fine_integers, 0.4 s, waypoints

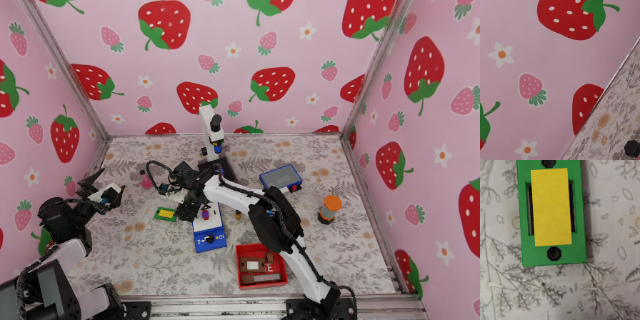R 317 127 65, 13 43 -89, 96 -26 1, 70. L 343 342 214, 93 -36 -3, -24 -54 -81, 81. Camera -141 -67 884, 64 -1 -77, -2 -100 -1
31666,12709,6547,-22390,-17119,-5367,6957,34273,34206,21448,-15960,12248,-18768,8094

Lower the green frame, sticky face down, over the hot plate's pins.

31614,14436,7173,-21643,-17220,-5702,7005,34367,33855,21081,-16122,12396,-18883,8127
